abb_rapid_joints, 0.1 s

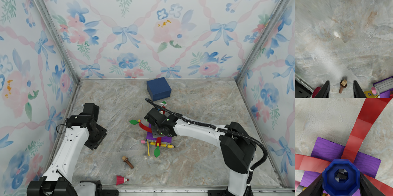R joints 52 110 81 -42 17 38, 302 7 72, 41 6 -91, 19 -98 2, 54. L joints -1 68 56 -67 0 -60, 218 300 124, 16 -1 -99, 85 -51 14, 38. Camera -119 70 881, 62 0 -78, 0 -100 0
T_ROB_R: MoveAbsJ [52.3,110.0,81.2,-42.4,17.0,38.2], vmax, fine, tool0;
T_ROB_R: g_MoveTo 53.6;
T_ROB_L: MoveAbsJ [-0.9,68.1,55.9,-67.4,0.3,-59.7], vmax, fine, tool0;
T_ROB_L: g_MoveTo 37.5;

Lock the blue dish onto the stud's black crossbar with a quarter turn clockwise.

T_ROB_R: MoveAbsJ [53.7,113.8,86.7,-49.1,20.7,54.6], vmax, fine, tool0;
T_ROB_R: g_MoveTo 49.0;
T_ROB_L: g_MoveTo 37.9;
